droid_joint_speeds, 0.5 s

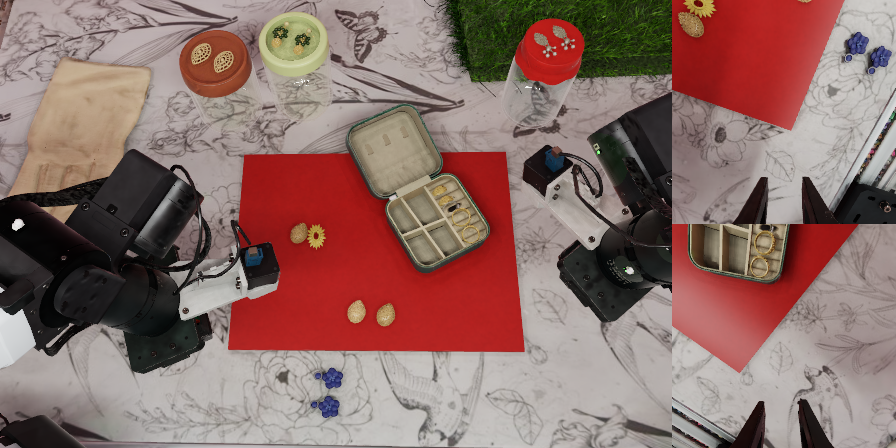R joints 25 69 48 -55 -3 -13, 203 -197 112, 19 16 -97, 64 -77 0, 26. L joints -33 65 43 -59 7 36, 153 180 97, 6 -19 -98, -94 -34 1, 25. Camera -1 4 720, 39 6 -92, 2 -100 -6

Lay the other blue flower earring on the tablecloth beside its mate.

done
